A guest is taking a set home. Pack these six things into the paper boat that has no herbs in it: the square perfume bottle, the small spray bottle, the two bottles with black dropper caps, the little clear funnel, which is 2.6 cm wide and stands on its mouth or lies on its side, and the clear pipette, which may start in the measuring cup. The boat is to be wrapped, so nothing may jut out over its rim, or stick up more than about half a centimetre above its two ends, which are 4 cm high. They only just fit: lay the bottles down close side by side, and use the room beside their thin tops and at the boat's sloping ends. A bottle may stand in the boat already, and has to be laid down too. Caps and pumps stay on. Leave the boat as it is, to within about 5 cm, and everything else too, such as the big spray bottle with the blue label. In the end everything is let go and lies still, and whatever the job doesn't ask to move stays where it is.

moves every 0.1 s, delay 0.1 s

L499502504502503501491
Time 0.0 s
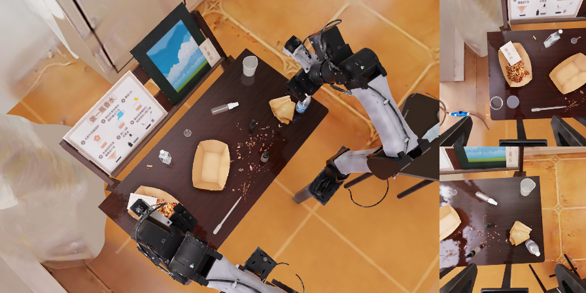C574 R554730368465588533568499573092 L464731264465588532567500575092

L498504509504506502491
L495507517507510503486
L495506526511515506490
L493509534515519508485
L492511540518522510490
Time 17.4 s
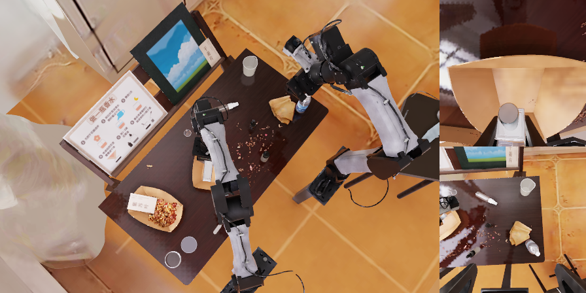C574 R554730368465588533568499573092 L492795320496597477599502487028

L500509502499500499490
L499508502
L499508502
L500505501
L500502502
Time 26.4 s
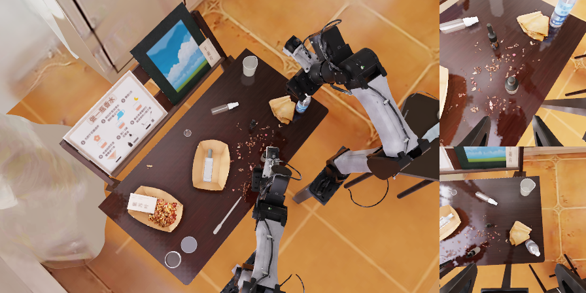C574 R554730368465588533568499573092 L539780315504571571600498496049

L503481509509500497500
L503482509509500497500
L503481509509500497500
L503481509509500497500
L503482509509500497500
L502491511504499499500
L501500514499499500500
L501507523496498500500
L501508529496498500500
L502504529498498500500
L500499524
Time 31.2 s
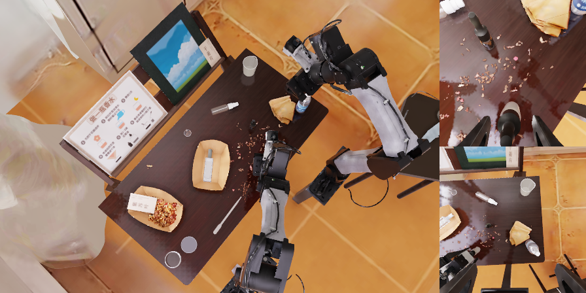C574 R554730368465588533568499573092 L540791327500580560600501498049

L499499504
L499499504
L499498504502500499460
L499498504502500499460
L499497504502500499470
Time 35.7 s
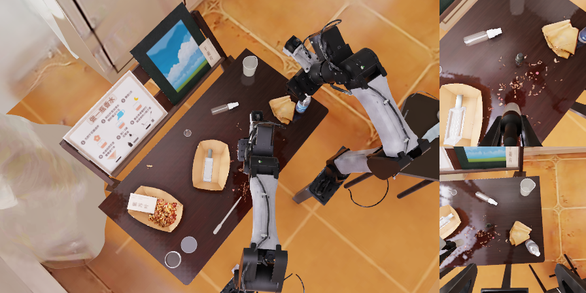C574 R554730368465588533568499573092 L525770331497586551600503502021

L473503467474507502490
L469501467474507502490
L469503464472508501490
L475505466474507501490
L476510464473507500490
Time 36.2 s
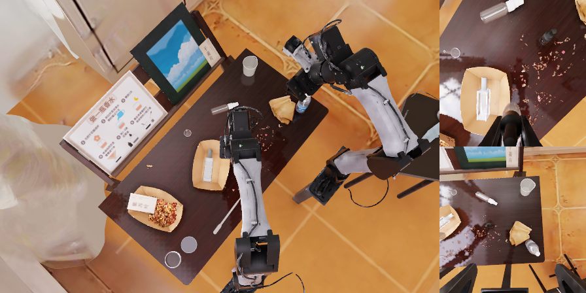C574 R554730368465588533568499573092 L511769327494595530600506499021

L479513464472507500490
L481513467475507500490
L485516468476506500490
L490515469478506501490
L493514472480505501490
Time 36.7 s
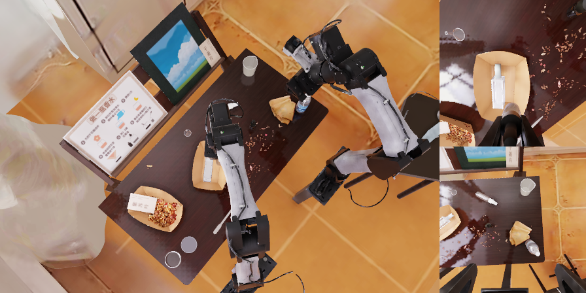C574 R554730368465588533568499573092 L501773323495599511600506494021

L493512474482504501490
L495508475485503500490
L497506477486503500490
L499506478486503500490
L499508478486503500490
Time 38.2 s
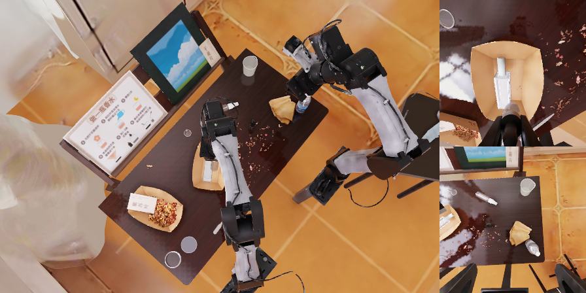C574 R554730368465588533568499573092 L497780321493600498599507491021

L502501478489502499490
L502501478489502499490
L502501478489502499490
L502501480490502499490
L502500483492501499490
L502499487494501499490
L501499490495501499490
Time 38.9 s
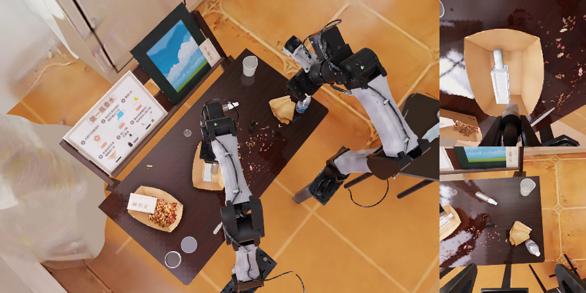C574 R554730368465588533568499573092 L498781318493599493599506489021

L501499491496500500490
L501499491496500500490
L501499491496500500490
L502499492496500499490
L502499492496500499490
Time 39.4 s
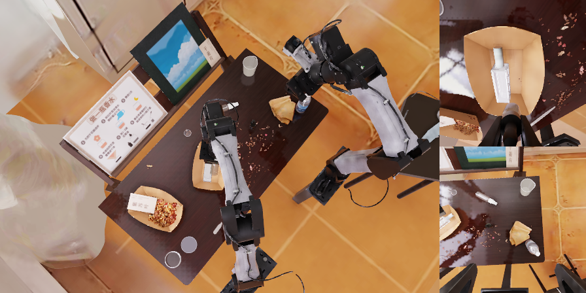C574 R554730368465588533568499573092 L497781318492599492599507489021

L502499492496500499490
L502499492496500499490
L502499492496500499490
L502499492497500499490
L502499492497500499490
L502499492497500499490
L502504492496500499490
L502509492496500499490
L503517490493500498490
L503523488491501498490
L503526487490501498490
L503524487490501498490
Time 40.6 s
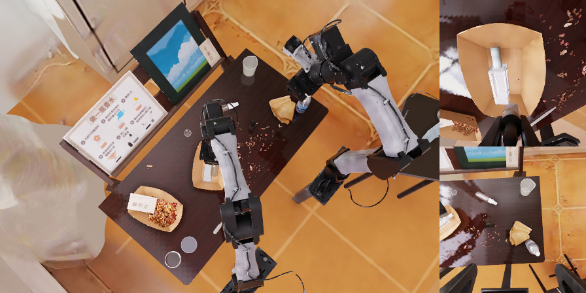C574 R554730368465588533568499573092 L498784317493599488599505488021

L502516490493500498490
L502513492495500499490
L502512492495500499490
L503514492495500499490
L503514492495500499490
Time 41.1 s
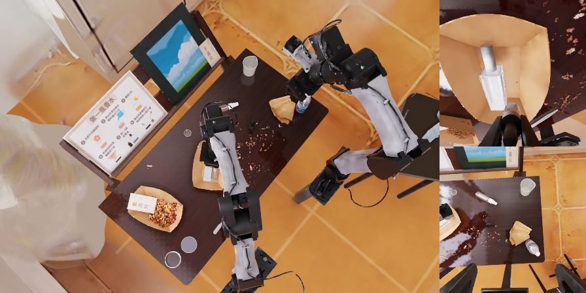C574 R554730368465588533568499573092 L498788316495598483599503488021

L503514493495501499490
L503513493495501499490
L503511493495501499490
L503510493495501499490
L503507494496501499490
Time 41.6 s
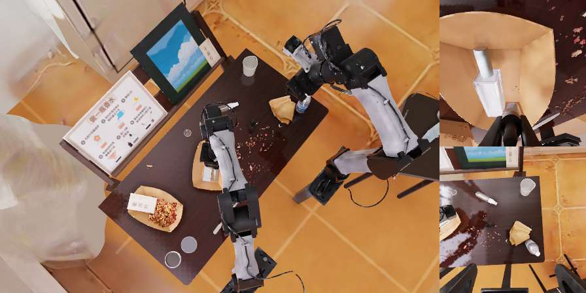C574 R554730368465588533568499573092 L498791315495598480599502488021

L503505494497501499490
L503504494
L503503494
L503503494
L503504494
L503504494
L503504494
L503503494
L503503494
L503503494
L503503494
L503503494
L503503494
L503503494
L503502495
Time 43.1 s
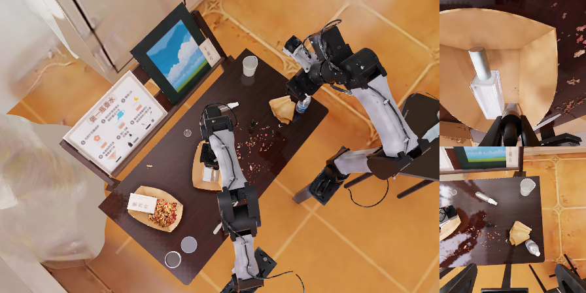C574 R554730368465588533568499573092 L498793315496598479599502487021

L502501497
L502500499
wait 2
L501500499499500500519
L501500499499500500520
L500500499499499500516
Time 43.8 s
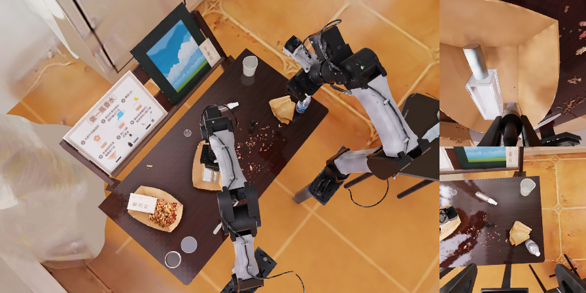C574 R554730368465588533568499573092 L498793314496597477599501487030

hold
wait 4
L500490500502500501500
L500479500505500501500
L501472501511500501500
L502464502517500500500
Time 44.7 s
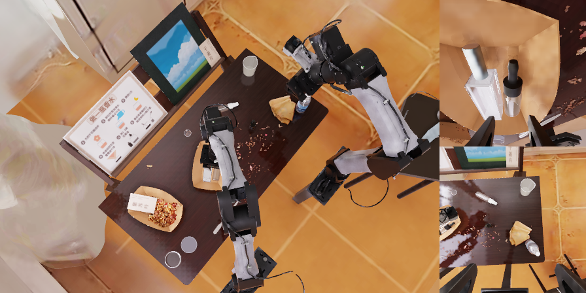C574 R554730368465588533568499573092 L498793314496597477599501487039

L508461509524501499500
L512463520530501497500
L520472531532502496500
L525479537533502494500
L531482544534503494500
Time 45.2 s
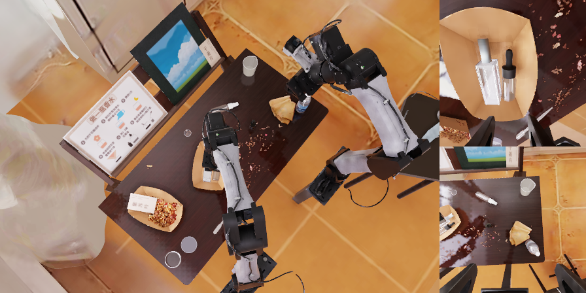C574 R554730368465588533568499573092 L501785314496600497599503488039

L536480549536503494500
L538477554538502494505
L538476556539501493505
L536475557539501493505
L534474555538500492500
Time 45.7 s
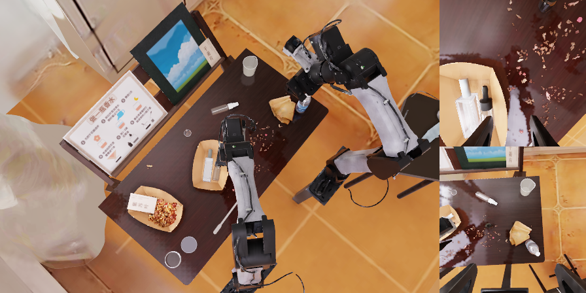C574 R554730368465588533568499573092 L513786324502597525599502484044

L526472548533500493500
L522469544532500494500
L520467541532501494500
L520467538531501494500
L518466535528502495500
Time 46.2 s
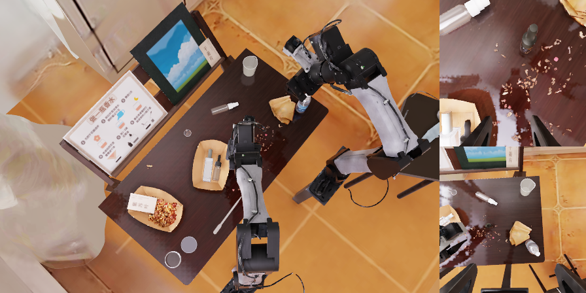C574 R554730368465588533568499573092 L521789333505589546599502485046

L517465534527502495500
L515464531526502495500
L515465528526502495500
L515465527525502495500
L513462526523502495500
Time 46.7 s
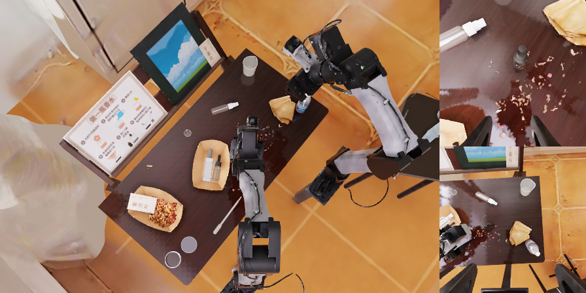C574 R554730368465588533568499573092 L524790338507582557599502485046

L513461526524502495500
L512463525525502495500
L512465521522503495500
L511462520520503496500
L510459521519503496500
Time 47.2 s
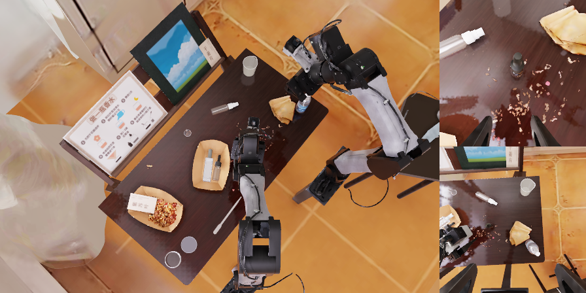C574 R554730368465588533568499573092 L525791340508576564599502485046

L509461519517502497500
L509463516516502497500
L509464515515502497500
L509464515515502497500
L508465514515502497500
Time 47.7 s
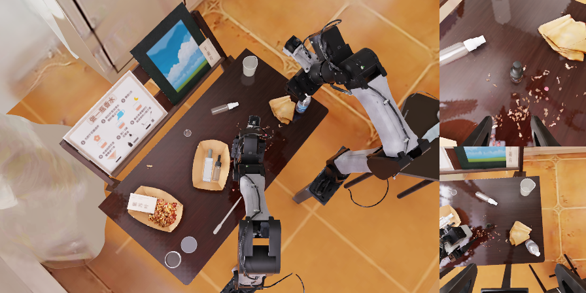C574 R554730368465588533568499573092 L526790341509574566599502485046

L508465514514502497500
L508465514514502497500
L508465514514502497500
L508465514514502497500
L508465514514502497500
L508467513514502497500
L506476511511502498500
L503487508507501499500
L501495505504501500500
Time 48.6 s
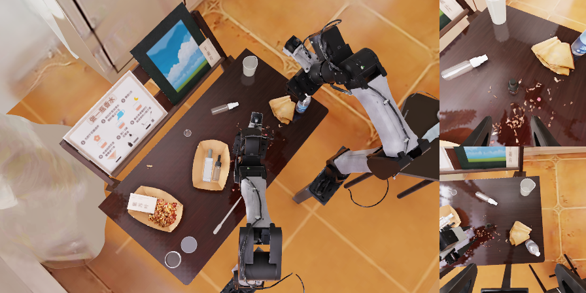C574 R554730368465588533568499573092 L527782344511567573599501484046

L501497504
L501497504
L501497504
L501497504
L501497504
L501497503
L501498502
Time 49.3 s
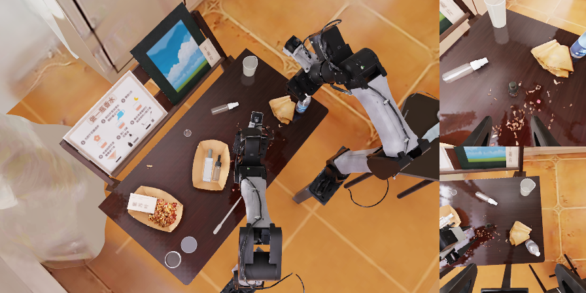C574 R554730368465588533568499573092 L528781345512566575599501484046

hold
hold
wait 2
L501507506498500500500
L502512513
L503520520496501500500
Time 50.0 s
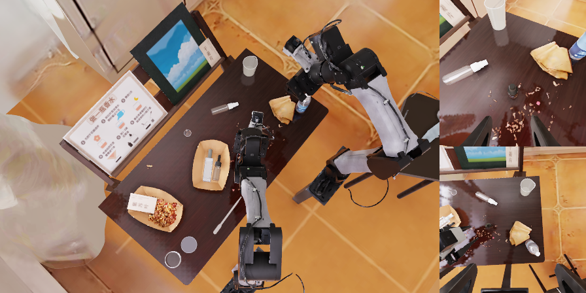C574 R554730368465588533568499573092 L528781345512565575599501483046

L503526525495501500500
L503525525495501500500
L503518520497500500500
L503514517
L502513516498500500500
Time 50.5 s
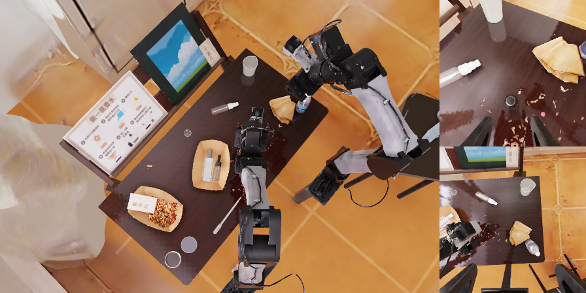C574 R554730368465588533568499573092 L529789351513569572598500482046

L501513516
L500513515
L500513512498500500500
L501513512
L501512513
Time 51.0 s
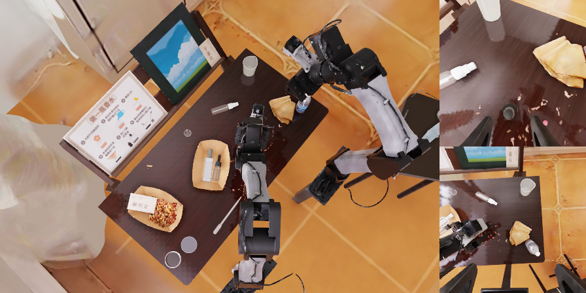C574 R554730368465588533568499573092 L530791354513569571598500482046

L501511512498500500500
L501511511
L500509509
L500509507
L500509506
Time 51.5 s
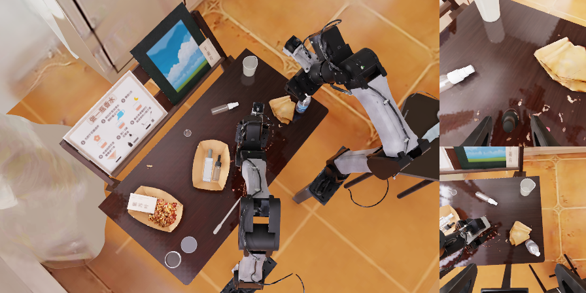C574 R554730368465588533568499573092 L530793356513569571598500482046

L500509506
L500509506
L500509506
L500509506
L500508504
L499506501
L500502500
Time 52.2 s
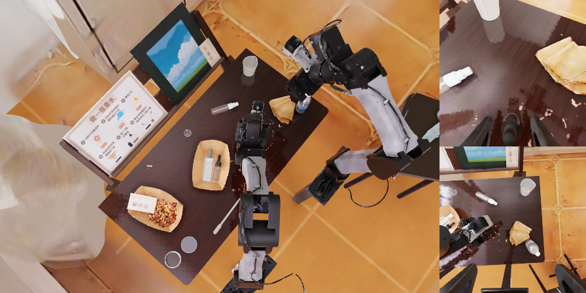C574 R554730368465588533568499573092 L530794357513570570598500482046

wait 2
L499502499
L499502499
L499502498499500500460
L499502498499500500460
L499502498499500500475
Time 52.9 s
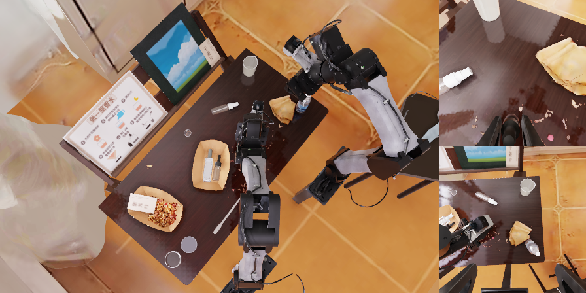C574 R554730368465588533568499573092 L530794358513570570598500481021

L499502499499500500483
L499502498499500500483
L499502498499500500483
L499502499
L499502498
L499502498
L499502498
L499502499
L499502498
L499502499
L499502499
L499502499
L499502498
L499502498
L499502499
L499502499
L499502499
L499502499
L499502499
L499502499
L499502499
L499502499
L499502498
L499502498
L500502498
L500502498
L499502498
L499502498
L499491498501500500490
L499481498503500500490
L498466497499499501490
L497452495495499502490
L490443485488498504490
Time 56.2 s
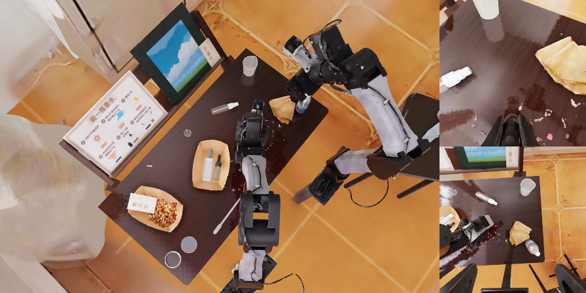C574 R554730368465588533568499573092 L530793357514572568598499481018

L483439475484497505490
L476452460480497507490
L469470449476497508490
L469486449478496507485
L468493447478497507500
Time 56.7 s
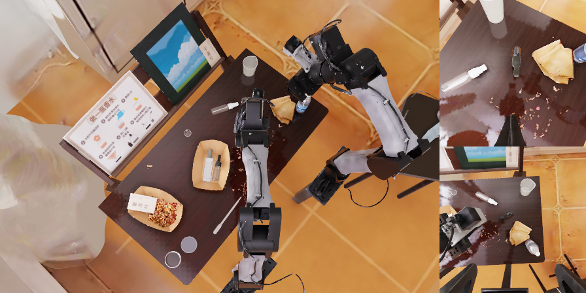C574 R554730368465588533568499573092 L527777353511583554598499482000

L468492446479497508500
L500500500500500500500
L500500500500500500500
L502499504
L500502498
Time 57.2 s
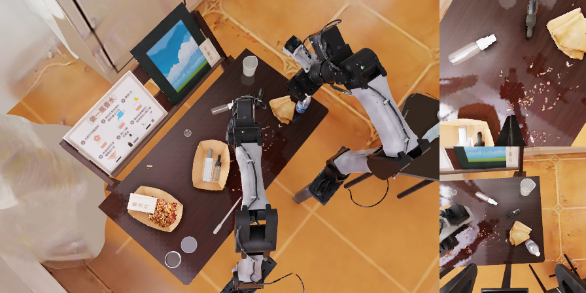C574 R554730368465588533568499573092 L521778345508590542599499485000

L501502498
L505497506500501500514
L509493514501502500510
L515493526503503500516
L521496531504505500508
L518500522502504500505
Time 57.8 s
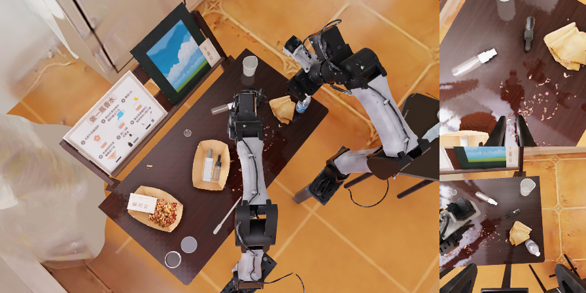C574 R554730368465588533568499573092 L523776352508589545599499483016

L518506523502504500510
L518508527502504500510
L519508532504504500505
L519510529503504500510
L516510522502503500510
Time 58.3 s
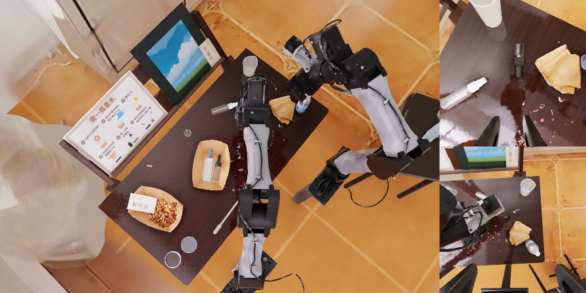C574 R554730368465588533568499573092 L530779364511587548598500478030

L513506520503502500505
L511504516503502500500
L509502513
L508503511
L507503510
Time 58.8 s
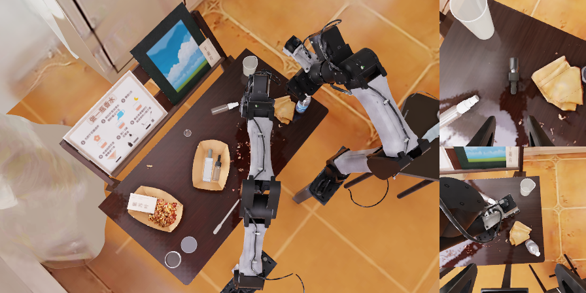C574 R554730368465588533568499573092 L533783371512586549597500475038

L507504508
L507505508
L507505508
L507504507
L505503504
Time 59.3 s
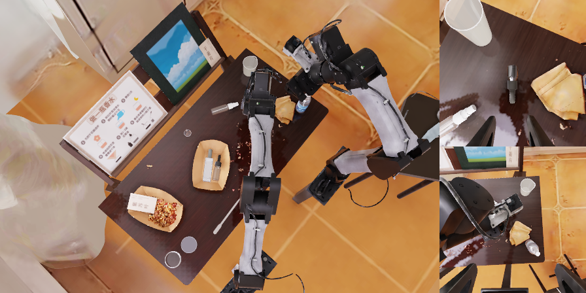C574 R554730368465588533568499573092 L535784374513586550597501475038

L504502500
L503501499
L503501499
L502501499
L503501499
L502501499
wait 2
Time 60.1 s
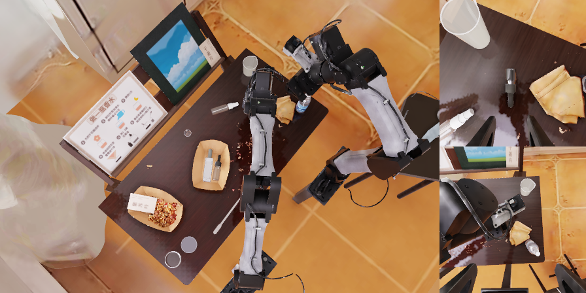C574 R554730368465588533568499573092 L536785375513585550597500474038

hold
L501509503
L500516506498500500500
L500526511
L500529514
L500527511498500501500
L500516511
